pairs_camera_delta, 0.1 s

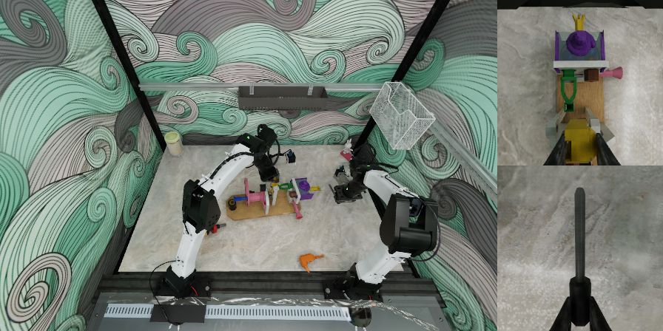R 403 154 905, -9 51 86, 99 -5 14, 17. L 110 51 825, 50 52 69, 14 74 -66, 30. Camera 861, 0 -65 -76

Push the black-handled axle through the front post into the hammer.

R: position x=-27 y=-32 z=-34 rotation rx=+3.9 ry=-3.6 rz=+5.0 grip=-17 | L: position x=+1 y=+1 z=-6 rotation rx=+1.5 ry=+0.3 rz=-0.3 grip=-30
